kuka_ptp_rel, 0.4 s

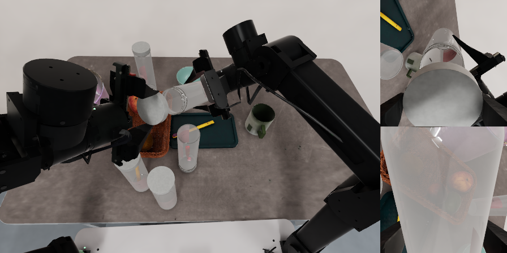R joints 29 102 109 -60 -28 -86, 363 -26 291, 23 67 -71, 76 33 56, 62. L joints -49 70 92 -54 -9 -105, 246 65 388, 65 -52 -55, 53 -20 82, 66. Camera 12 8 700, 53 -4 -85, -5 -100 2

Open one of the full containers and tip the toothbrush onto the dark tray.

R: PTP_REL {A1 -0.04, A2 -0.01, A3 0.02, A4 -0.10, A5 -0.23, A6 0.04}
R: GRIP(20.5)
L: GRIP(25.5)
